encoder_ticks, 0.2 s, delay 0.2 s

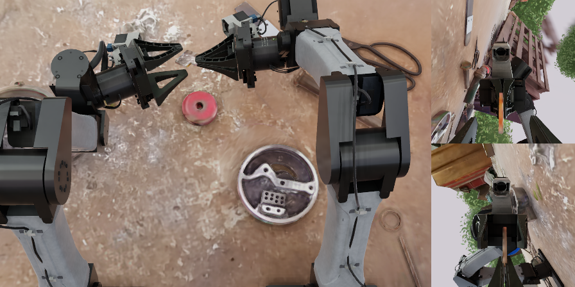R joints 6 124 84 -32 -83 38, 407 6 132, -5 99 -13, -34 -14 -93, 3. L joints 1 117 43 71 67 -109, 406 48 130, 39 -92 -1, 34 13 93, 57. Camera 0 -3 854, 33 -2 -94, -1 -100 2
2111,3464,3009,1683,1109,2484,3,2056,3375,2542,2853,2812,807,57

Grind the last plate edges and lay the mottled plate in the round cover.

2111,3463,3009,1683,1109,2484,0,2056,3377,2540,2856,2812,807,34
